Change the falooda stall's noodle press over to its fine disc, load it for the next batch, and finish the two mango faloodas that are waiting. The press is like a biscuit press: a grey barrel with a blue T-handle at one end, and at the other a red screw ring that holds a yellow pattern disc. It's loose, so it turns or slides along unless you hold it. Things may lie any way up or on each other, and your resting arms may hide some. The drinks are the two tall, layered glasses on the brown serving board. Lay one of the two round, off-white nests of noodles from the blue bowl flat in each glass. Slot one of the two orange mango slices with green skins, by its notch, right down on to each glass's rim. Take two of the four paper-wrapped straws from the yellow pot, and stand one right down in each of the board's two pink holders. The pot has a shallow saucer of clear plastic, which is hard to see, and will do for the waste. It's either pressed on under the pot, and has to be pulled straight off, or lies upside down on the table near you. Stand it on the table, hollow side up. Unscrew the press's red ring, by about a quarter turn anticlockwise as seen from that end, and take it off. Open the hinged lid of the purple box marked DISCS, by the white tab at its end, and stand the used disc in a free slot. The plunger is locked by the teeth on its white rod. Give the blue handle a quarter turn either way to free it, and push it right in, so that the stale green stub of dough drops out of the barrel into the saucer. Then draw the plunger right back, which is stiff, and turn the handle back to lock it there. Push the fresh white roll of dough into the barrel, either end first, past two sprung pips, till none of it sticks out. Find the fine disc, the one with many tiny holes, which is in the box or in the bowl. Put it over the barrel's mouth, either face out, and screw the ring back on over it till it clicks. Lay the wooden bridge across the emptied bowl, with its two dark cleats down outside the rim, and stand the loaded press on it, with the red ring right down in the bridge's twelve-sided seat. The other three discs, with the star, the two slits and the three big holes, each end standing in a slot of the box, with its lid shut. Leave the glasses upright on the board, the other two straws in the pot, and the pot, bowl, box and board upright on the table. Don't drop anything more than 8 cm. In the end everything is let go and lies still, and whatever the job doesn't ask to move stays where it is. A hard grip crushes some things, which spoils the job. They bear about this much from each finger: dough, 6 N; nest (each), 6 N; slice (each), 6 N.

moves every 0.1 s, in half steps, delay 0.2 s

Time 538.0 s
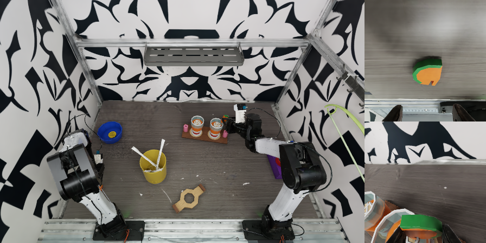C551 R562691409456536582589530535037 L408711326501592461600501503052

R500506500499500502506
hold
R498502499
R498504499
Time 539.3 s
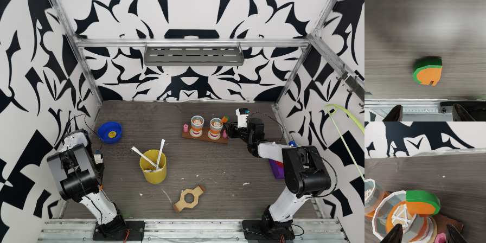C551 R564693402456539581589532533045 L408711326501592461600501503052

R373476386484442502500
R354476418483438504500
R350472439481438503500
R345456452485438505495
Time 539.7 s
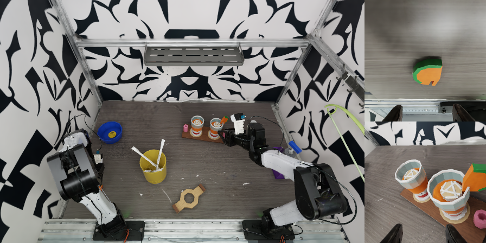C551 R551688385440542568580536548046 L408711326501592461600501503052

R345462451486438503495
R353472437484438502494
R356474425482438501500
R365472418484442502500
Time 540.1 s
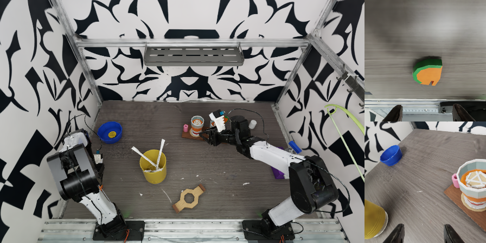C551 R526682379421543544561541568041 L408711326501592461600501503052

R373468414486444503500
R392472415486450503500
R408474422488456502500
R431478436490466503500
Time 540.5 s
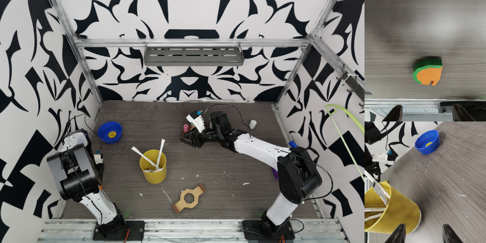C551 R503678368412544517538547580039 L408711326501592461600501503052

R446478446493472501500
R469484464496480500500
R486486477497486501500
R495490485497490501500
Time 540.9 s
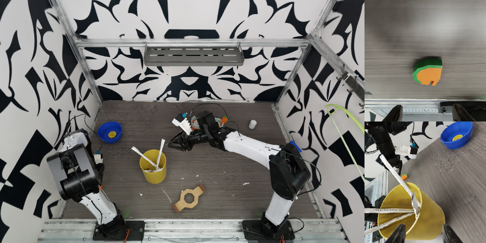C551 R491676360410543501525550583039 L408711326501592461600501503052

R498490488499492502500
R497490490500494500500
R497490490500494500500
R499488493
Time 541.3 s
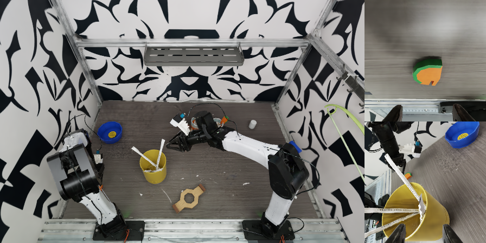C551 R490675358410543499523551583039 L408711326501592461600501503052

R499492493
R498496495
R500498496
hold
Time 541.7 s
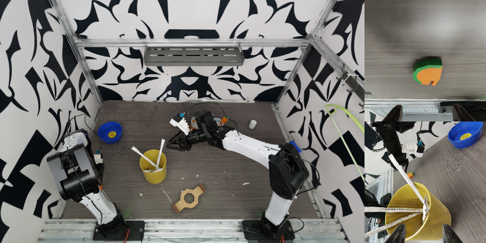C551 R490674358410543497522551583039 L408711326501592461600501503052

hold
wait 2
R505510498494504489500
R513524494486510475500
R510520496483512467500
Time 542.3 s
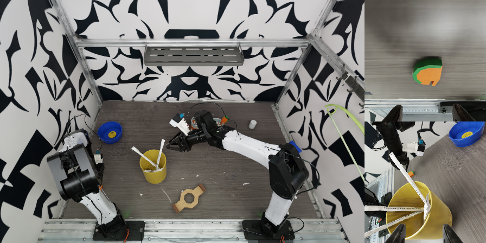C551 R490674357410543496521552583039 L408711326501592461600501503052

R508518497483514463500
R496504505489514470500
R488496513494514478500
R483520510494512483500
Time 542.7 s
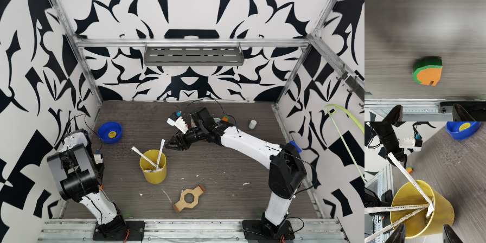C551 R489672356415552496528553580039 L408711326501592461600501503052

R479544509494510487500
R479564504492508488500
R475564503494508489500
R480550507497506492500
